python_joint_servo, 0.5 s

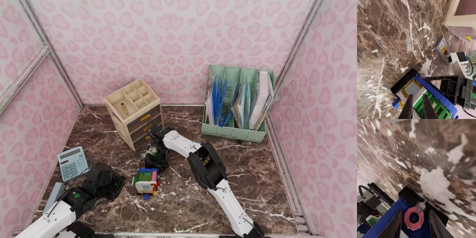R joints 42 143 118 -66 -41 24, 281 92 38, -46 48 -75, 12 -80 -59, 42. L joints -26 48 25 -26 0 -90, 221 191 102, 57 -29 -77, 69 -34 64, 15. Camera -103 -57 912, 63 2 -77, 1 -100 -1
right.servo_j([0.733, 2.501, 2.052, -1.152, -0.721, 0.428])
right.gripper.move(0.042)
left.servo_j([-0.459, 0.844, 0.430, -0.451, 0.005, -1.575])
left.gripper.move(0.015)

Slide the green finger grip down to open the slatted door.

right.servo_j([0.734, 2.492, 2.047, -1.148, -0.726, 0.425])
right.gripper.move(0.043)
